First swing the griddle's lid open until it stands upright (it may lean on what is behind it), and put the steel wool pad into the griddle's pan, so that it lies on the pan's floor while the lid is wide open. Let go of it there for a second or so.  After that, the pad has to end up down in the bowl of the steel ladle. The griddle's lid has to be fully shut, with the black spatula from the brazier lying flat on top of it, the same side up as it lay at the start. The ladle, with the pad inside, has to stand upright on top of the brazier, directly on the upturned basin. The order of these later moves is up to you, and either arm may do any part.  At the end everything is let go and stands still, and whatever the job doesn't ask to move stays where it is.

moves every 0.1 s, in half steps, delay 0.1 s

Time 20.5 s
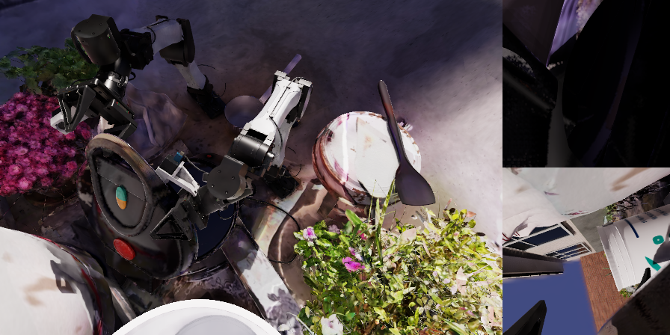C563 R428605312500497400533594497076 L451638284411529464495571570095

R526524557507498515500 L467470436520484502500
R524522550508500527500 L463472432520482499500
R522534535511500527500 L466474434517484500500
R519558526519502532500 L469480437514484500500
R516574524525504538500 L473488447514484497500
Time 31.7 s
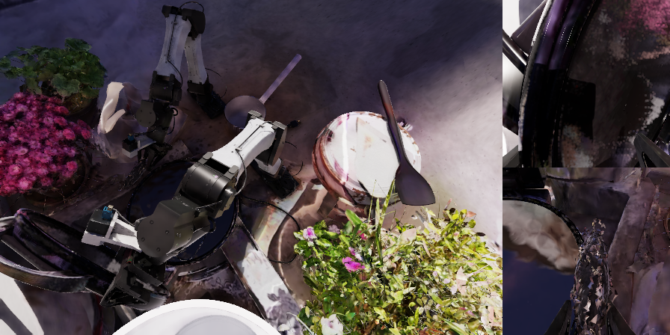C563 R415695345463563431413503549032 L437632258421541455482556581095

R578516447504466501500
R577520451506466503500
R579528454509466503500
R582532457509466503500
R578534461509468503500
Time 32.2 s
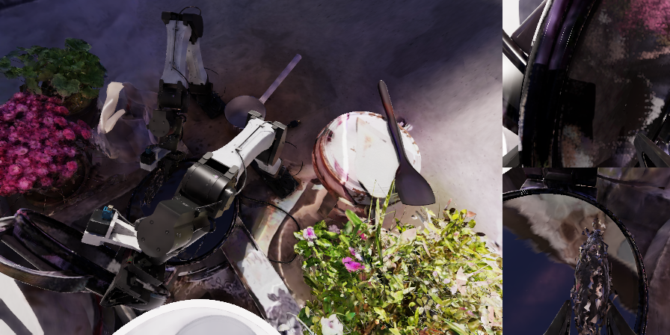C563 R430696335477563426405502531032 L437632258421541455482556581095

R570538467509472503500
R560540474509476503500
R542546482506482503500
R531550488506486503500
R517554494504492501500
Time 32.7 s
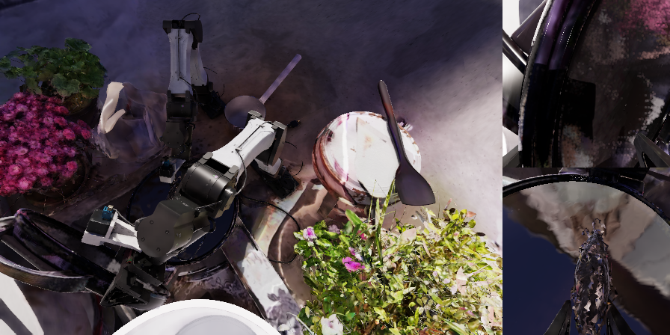C563 R441700329487565425402501518032 L437632258421541455482556581095

R513566501507494501500
R510564507510494501540
R509560511510494501540
R510554512513494501527
R509546514510494501505
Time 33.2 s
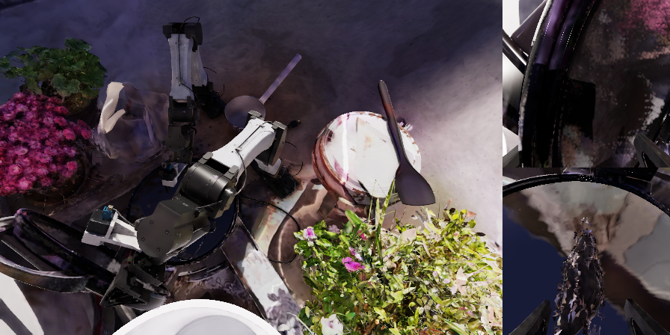C563 R442703327488563423401501516072 L437632258421541455482556581095

R507544513510496501500
R509544514511496500500
R507540513511496500500
R506526508508496500500
R507504515508500500500
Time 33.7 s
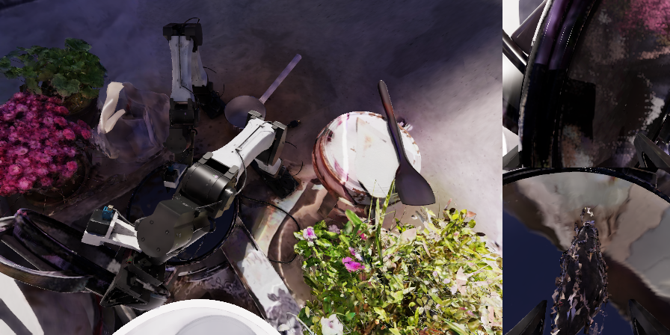C563 R443706328488564424401501516075 L437632258421541455482556581095

R509484522508502500500
R514464532513514498500
R517446541517524497500
R515432545518538495500
R501416542515550495500
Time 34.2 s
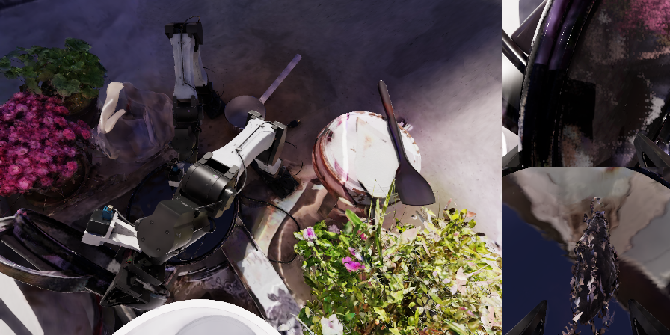C563 R447705331487569429402500518075 L437632258421541455482556581095

R484426534507544498500
R475448529503534500500
R471474528504522501500
R475474520501516501500
R481466512496512502500
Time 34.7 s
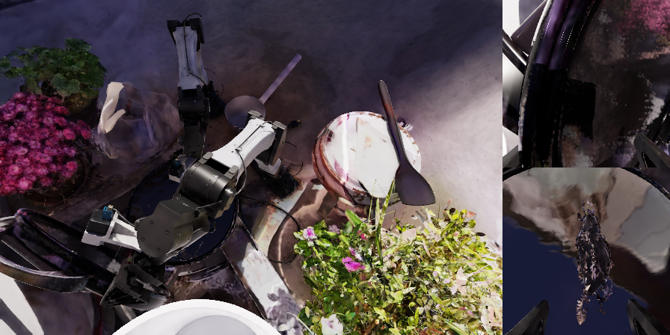C563 R448699334477574437405499533075 L437632258421541455482556581095

R480462506493512502500
R484460502490508502500
R490462499492506500500
R494474497494502500500
R497490497
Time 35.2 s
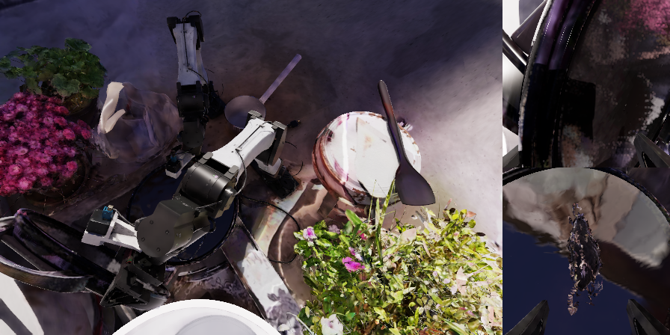C563 R447695335474573437407499537075 L437632258421541455482556581095

R499504501
R500508503
R499508501
R500508500
R500506500
R500506500
R500506500
R500506500
R501506501
R501506501
R495520482500498500496
R489536462500494500500
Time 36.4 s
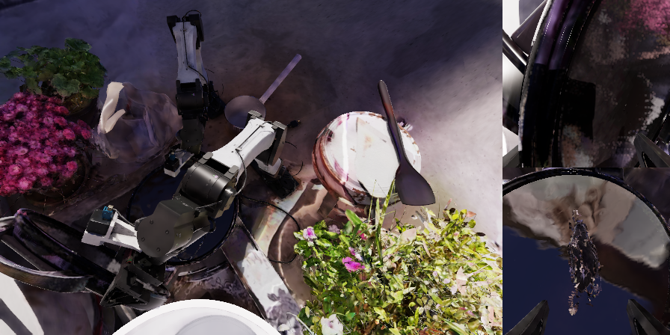C563 R446694335474572436407499537075 L437632258421541455482556581095

R484550444500492500500
R486560434500490500500
R494548436499490499500
R498528441493490499500
R500512442490492499500
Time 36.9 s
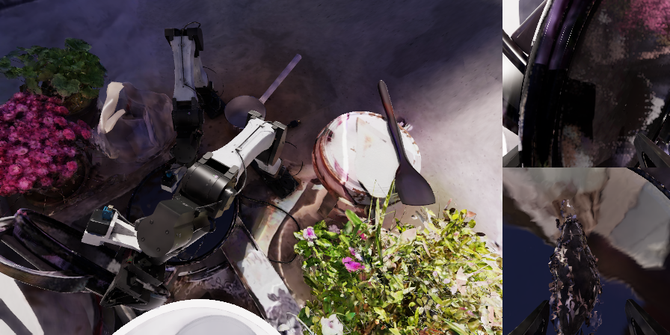C563 R442705329475575439406497535072 L437632258421541455482556581095

R500512445490494499500
R500514459493496499495
R502512472496496499495
R504512482499496499490
R504510484499498499490
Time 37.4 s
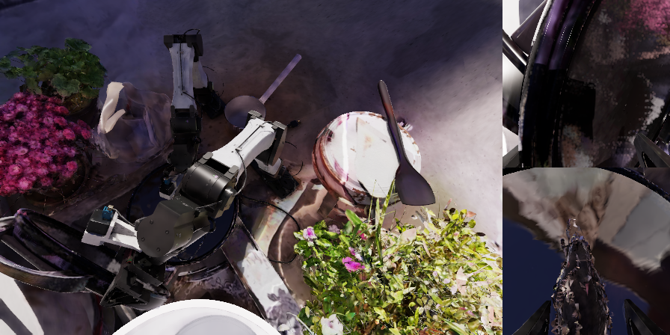C563 R441706323476573436406499533065 L437632258421541455482556581095

R504510484499498499490
R502510486500498500490
R503510489500500500490
R501510493500500500490
R501510499501500499490
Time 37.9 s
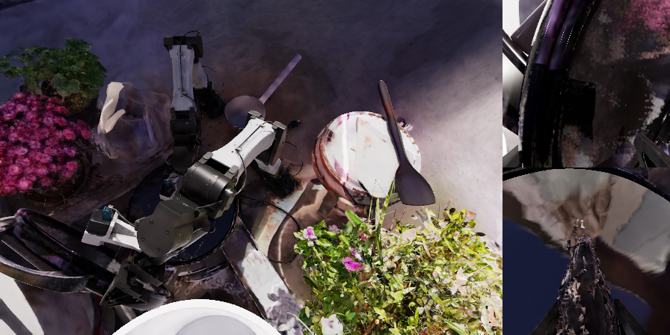C563 R442706321477572434405500532047 L437632258421541455482556581095

R500508500503500500490
R500508503503500500490
R500508506503500500490
R500508506503500500490
R500508506503500500495
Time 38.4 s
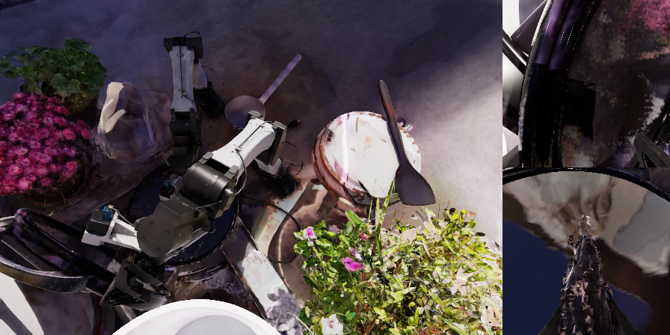C563 R442706320478572434405500532037 L437632258421541455482556581095

R500508506503500500495
R500490511503500500495
R503474517503500500505
R505456524
R508438530
R509420534
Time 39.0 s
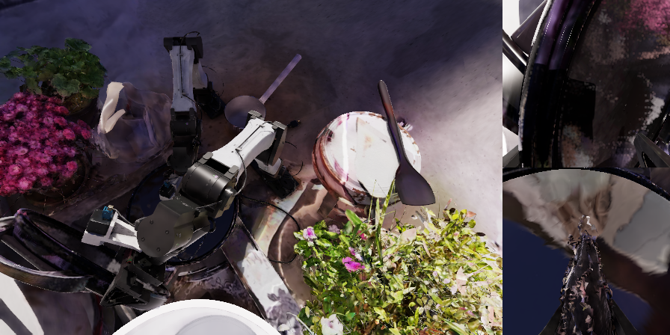C563 R442706321478573435405499532037 L437631258421541455482556581095

R509402537
R508404524492502500500
R509412511487502499500
R507428504486500500500
R509438503486500500500
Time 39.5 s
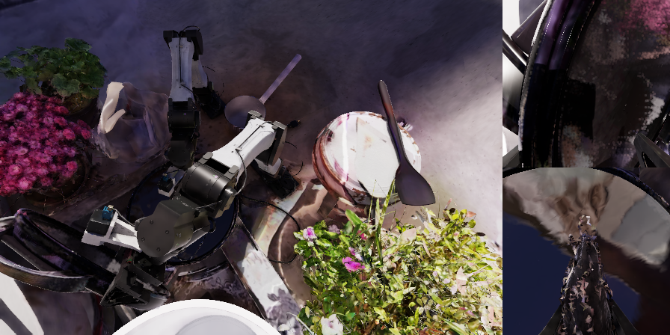C563 R442701326477577440405497532037 L437631258421541455482556581095

R507440501486500500500
R508438500486500500500
R507442498486500500500
R504454496489502500500
R500476497492502500500
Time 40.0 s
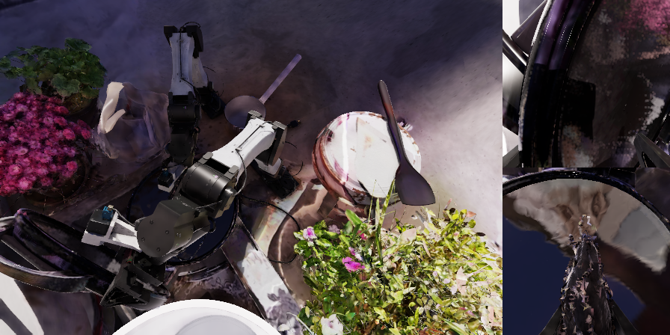C563 R443695326478574437405499532037 L437631258421541455482556581095

hold
R499508499
R499510499
R500510500
R500510500
R500510500
R500510500
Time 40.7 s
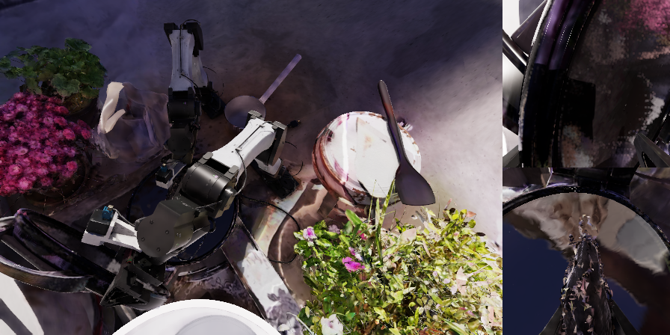C563 R443692326477572435405499533037 L437631258421541455482556581095

R500506500
R500504500
R500506500
R500504500
hold
R518504522507500498500
R535504547513502495500
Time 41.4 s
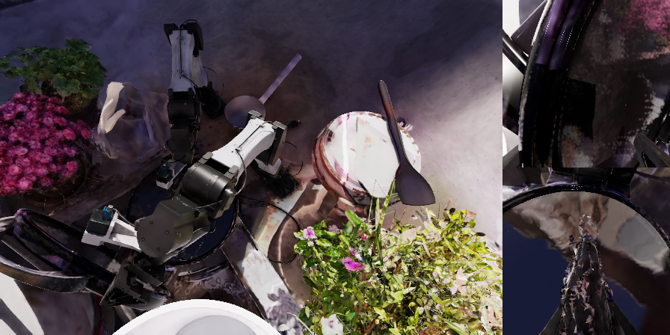C563 R443693326477572435406499533037 L437631258421541455482556581095

R549502571517502494500
R552494588518502495500
R545486592517504497500
R541486594517504497500
R536492595518504495500
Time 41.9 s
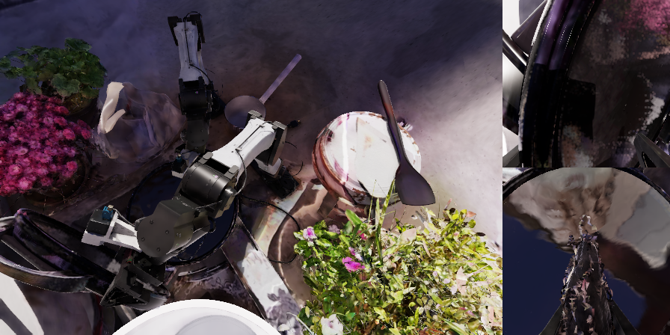C563 R454692337480577439405500531037 L437631258421541455482556581095

R535498597520504497500
R535498600520504497500
R535498600518502498500
R535498600518502498500
R532500600520500499500
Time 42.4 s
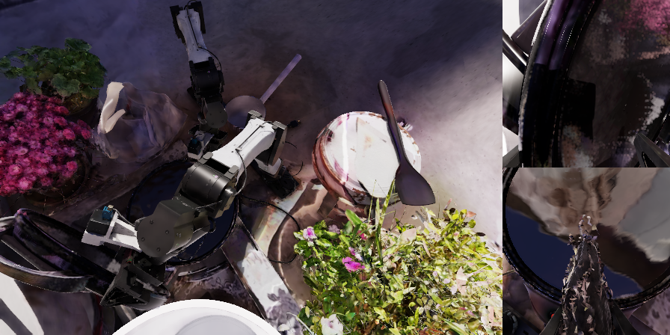C563 R464690352484582445405502530037 L437631258421541455482556581095

R531504598520498499500
R529508600521498501500
R528512601523498499500
R528514601524496501500
R525518601524496501500
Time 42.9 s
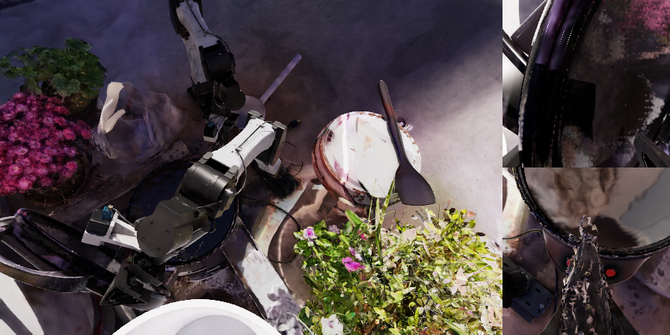C563 R474689368489586451403502525037 L437631258421541455482556581095

R524522603527494501500
R523522604527494501500
R524522603528492499500
R524522605528492499500
R523522607528492499500
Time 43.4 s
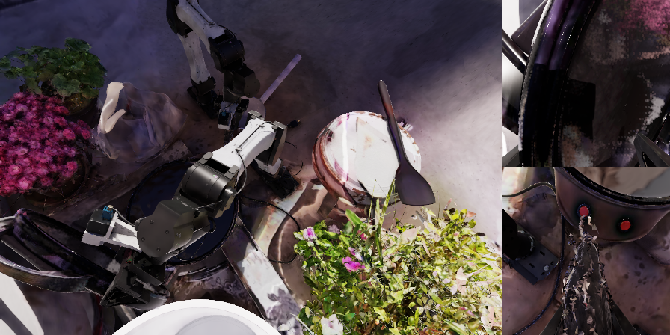C563 R482692384493591459402501519037 L437631258421541455482556581095

R521520606528492499500
R517520607528492499500
R515518606528492499500
R511518602527492501500
R502514579524496504500
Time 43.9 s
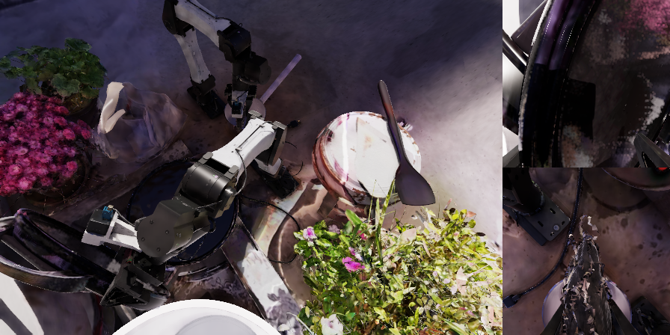C563 R491695401500595469401503509037 L437631258421541455482556581095

R492514570523498505500
R487514563521498507500
R487516563521496507500
R487512557520498508500
R484510549517498508500
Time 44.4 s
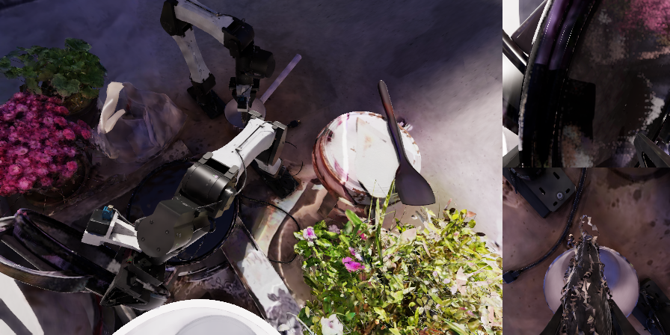C563 R494697411502597477400504506037 L437631258421541455482556581095

R483508544516498509500
R481510540516498509500
R480508539514498508500
R480508539514498508500
R480506539513498510500
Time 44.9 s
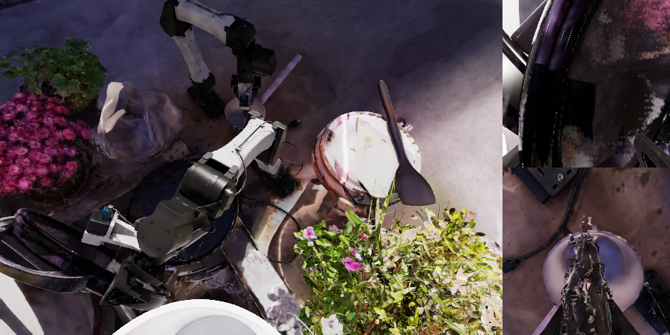C563 R495698416503598481400503504037 L437631258421541455482556581095

R481504532513498510500
R478504526510500510500
R476504519510500510500
R476504519510500510500
R476502519510500510500
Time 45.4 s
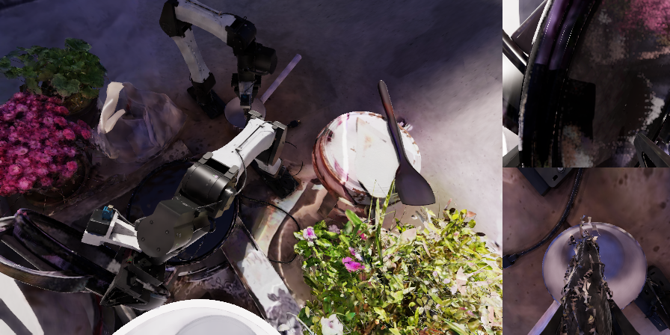C563 R495699418503598483400504504037 L437631258421541455482556581095

R476502519509500508500
R479502516507500510500
R485500510504500507500
R490500507
R497500503
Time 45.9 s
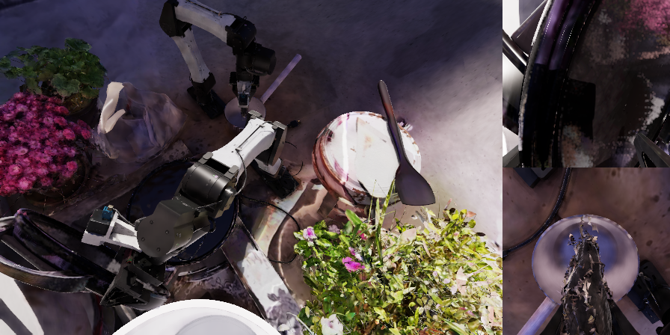C563 R492699420499599486400499504037 L437631258421541455482556581095

hold
hold
hold
R504524501
R507550504
R509570503
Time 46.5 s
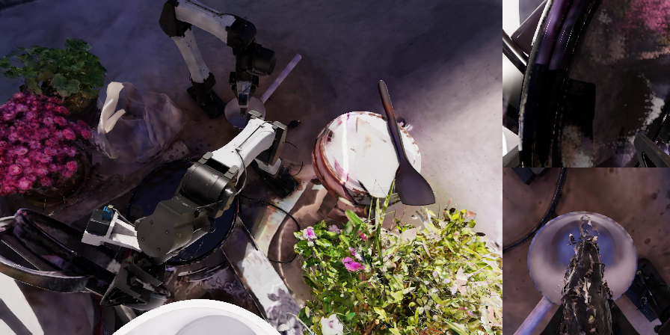C563 R491701421497599488400498504037 L437631258421541455482556581095

R516572498497500494500
R521564492496500490500
R525560491494500489500
R524558489494500489500
R524558489496502490500
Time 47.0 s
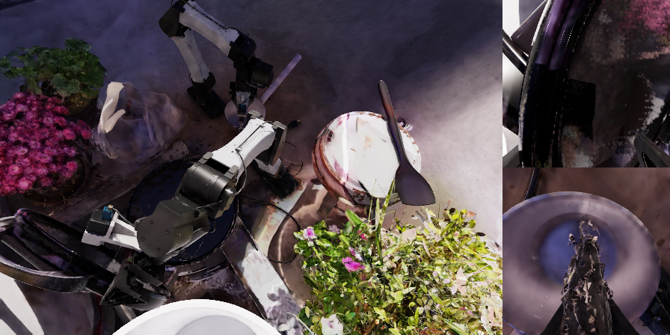C563 R490715423495599489400495503037 L437631258421541455482556581095

R521560490496502490500
R521562490497500492500
R518544490496500493534
R521524490497500494534
R519508488496500493520
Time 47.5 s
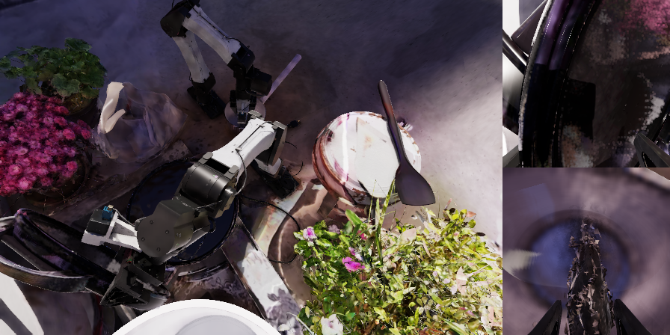C563 R490725423496599488400497504060 L437631258421541455482556581095

R514506491
R511506494
R507506496
R504476496
R503444497
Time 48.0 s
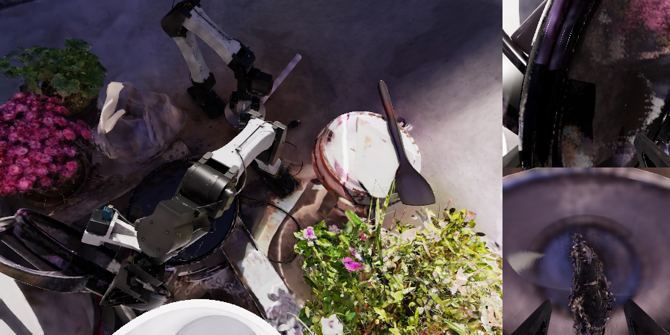C563 R492726422499599487400500504070 L437631258421541455482556581095

R503444497
R501426490499504499515
R490420488499510499515
R487416485499512499508
R482416467494524494500
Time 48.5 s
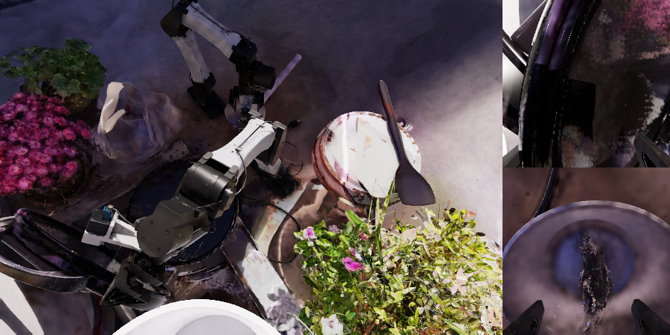C563 R495715420500599486400501505084 L437631258421541455482556581095

R473424453493534493500
R472444457493532496500
R472444451490534493500
R470440444488538492500
R475446451488532492500
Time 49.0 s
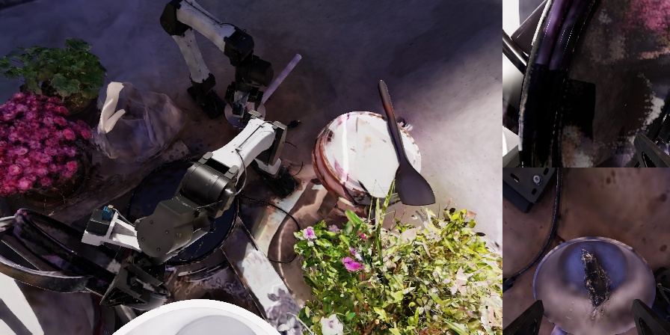C563 R492705412502599483403506523085 L437631258421541455482556581095

R473440447484534491500
R469440446484536491500
R473446453486530492500
R469440446483534489500
R466438446481536488500
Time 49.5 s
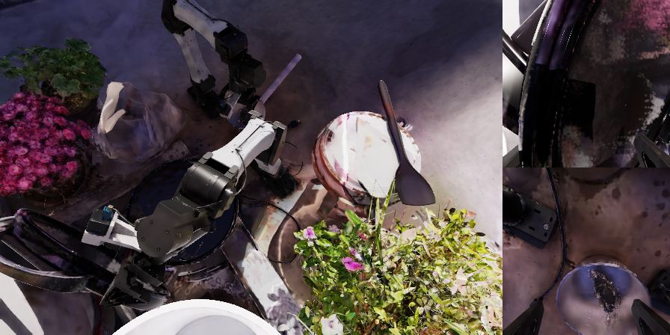C563 R489696402504597476411514543085 L437631258421541455482556581095

R470444453484530491500
R468438447481532488500
R463434446480536486500
R468442453483532489500
R466436449480532486500
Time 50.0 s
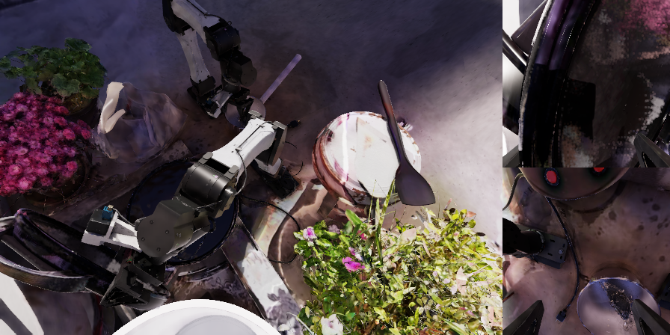C563 R484688393505594467423525559085 L437631258421541455482556581095

R465434447480534486500
R466442451481530488500
R468438447480532486500
R466436443478532485500
R469440446480528486500
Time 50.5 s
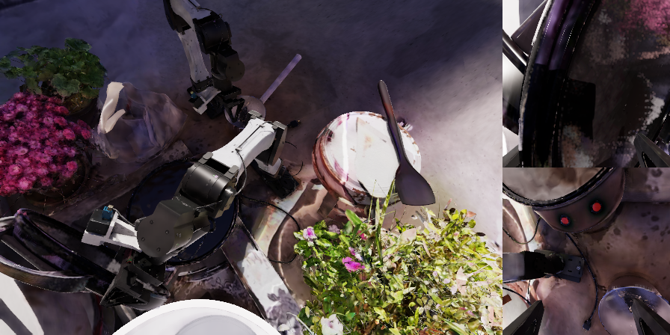C563 R478679385506591458438536570085 L437631258421541455482556581095

R467436441477530484500
R469434437475530482500
R473438441477528484500
R473432438474526481500
R471428437473526479500
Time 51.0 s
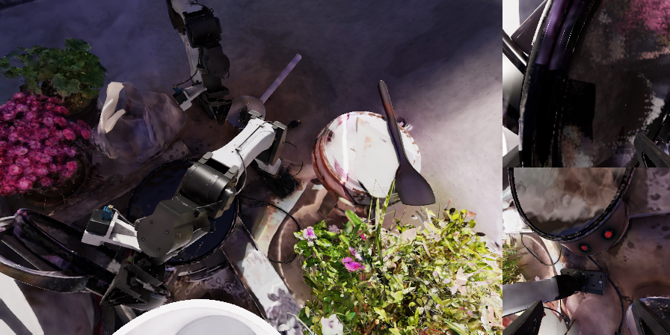C563 R472670376504586448456548576085 L437631258421541455482556581095

R472432440474524481500
R473426436473524479500
R473424433471524478500
R473426436471522478500
R471422434470522477500
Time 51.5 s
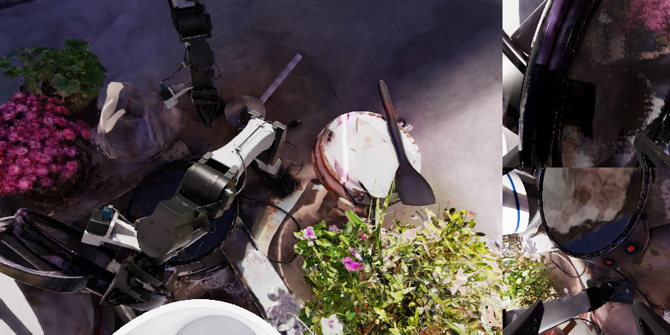C563 R465660365503578438474561575085 L437631258421541455482556581095

R470418433467520477500
R471418431468520478500
R470416430465518478500
R468414429464518477500
R466412429464516477500
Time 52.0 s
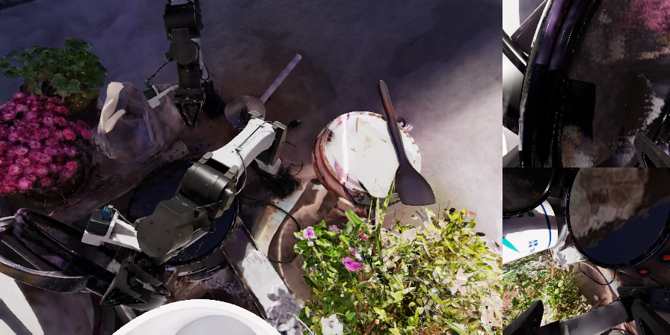C563 R459650355502569428493572569085 L437631258421541455482556581095

R466408429461514477500
R467404427460512478500
R467404427460512478500
R466400426458510480500
R464400427457510478500
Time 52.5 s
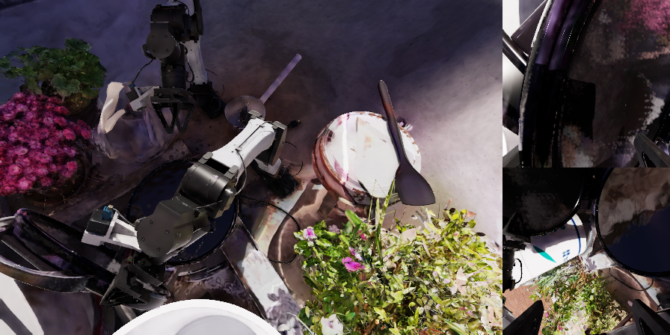C563 R452639342501556417509582556085 L437631258421541455482556581095

R463398429456508480500
R475416448464504485500
R473412450463502487500 L506500511500502500479
R470408447460502487500 L511500524499506501479
R460396437456504486500 L515500534497508503489
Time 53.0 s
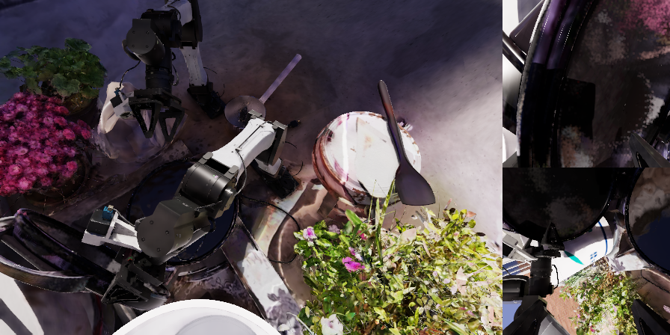C563 R446630331501543410521588542085 L437631258421540454482556581080

R470414453463502490500 L511504535501510501500
R472412454460500490500 L509506537501512501500
R469406454457498490500 L508508538499512501500
R459392447452498490500 L510510545496514502500
R453388445449498490500 L517514558494516503500
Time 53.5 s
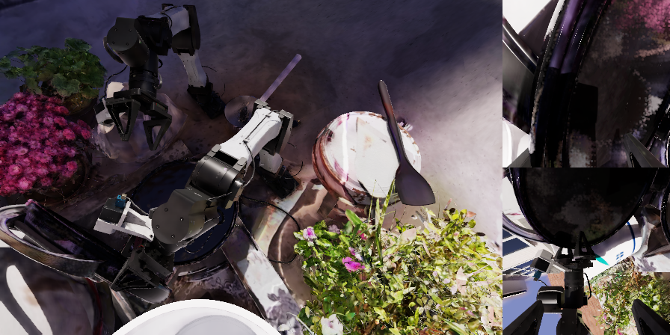C563 R440620321502527404530592527085 L440631263419537455483558579075

R453388447447496491500 L521516562492518503500
R459392456449494493500 L519518562492518503500
R474410475459494497500 L520524569487520505500
R487430493470496499500 L523528572482522505500
R499442504476496502500 L521520565482520505500
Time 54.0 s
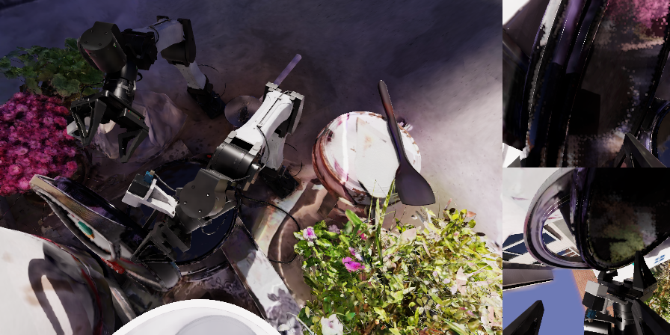C563 R432610311502508400537593508085 L446634275415533459487563577075

R499446507479496502500 L518508556479518505500
R499452507480498503500 L515500545476514505500
R496456507483498503500 L514498538475512506500
R496458507485500505500 L515502536477510503500
R496458507485500505500 L514508538483510500500
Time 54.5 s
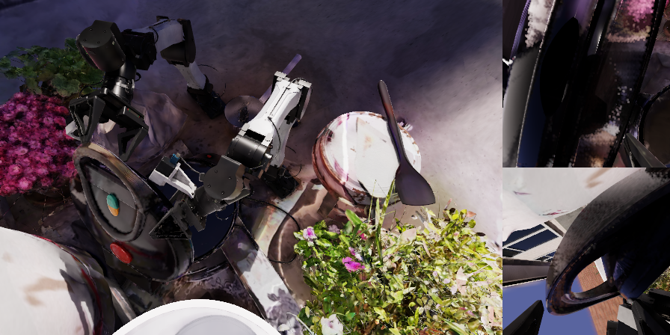C563 R432609311505506400538592507085 L451638285412528462492570571075

R492458506485502505500 L511514541490510499500
R490460504485504505500 L510520542496510496500
R489460503482506505500 L505522541500510494500
R490460502482506505500 L504526542506512494500
R489460500482506505500 L501534542508512494500
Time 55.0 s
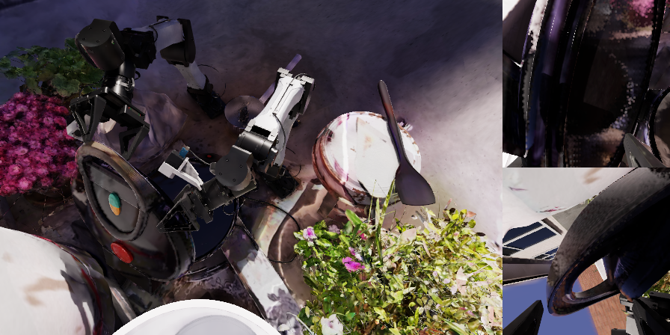C563 R433608312507506400538592508086 L454637287412522458489577562075

R490466502485506505500 L501540542510514493500
R496502502 L502534532506510494500
R497516500508502500500 L502522521501506496500
R497516500508502500500 L502520516
R499516499508502500500 L500516511
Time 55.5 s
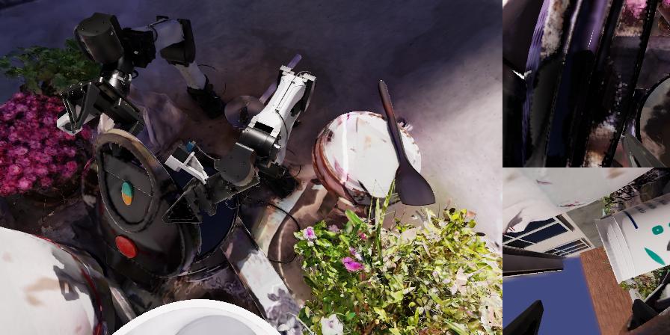C563 R432602311505496400536593498086 L455641293411525462494576564075

R499516499508502500500 L499514507
R497514500506502500500 L499516507
R497512497 L497514506
R497512497 L497514506
R497510497 L497512506
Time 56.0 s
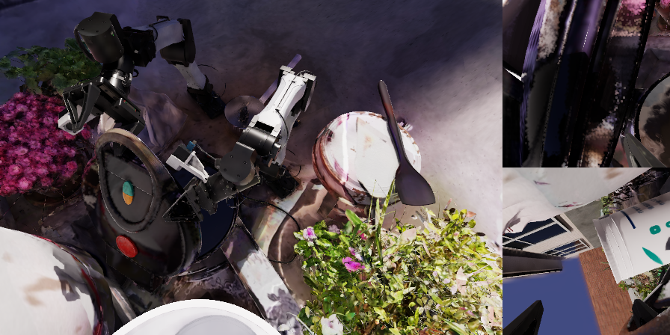C563 R432602312505497400536593499086 L455641293411525463495576564075

R497510497 L499508504
R497510497 L499506504
R497510497 L499506504
R497510497 L499506504
R497508500 L500504503
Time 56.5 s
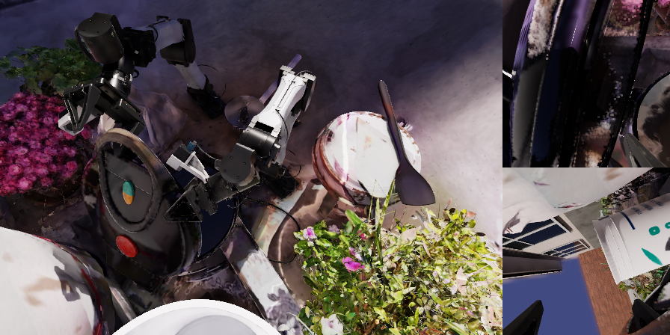C563 R432603312504498400536593499086 L455642293411526463495576564075

L499504501
R500498503
R503490506
R503488506
R503488506
R503488506 L522492512496494499520
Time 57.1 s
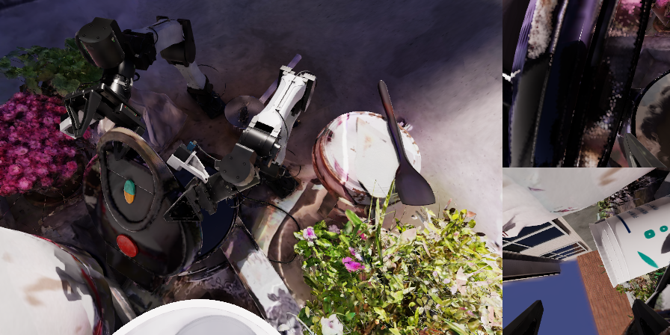C563 R431605311503500400536593501086 L455643294411526464496576565075

R503488506 L545486526491488497520
R503488506 L569478538484482496511
R503490506 L583470540480476495500
R503488506 L563482524486478495500
R503488506 L565492495490472490500
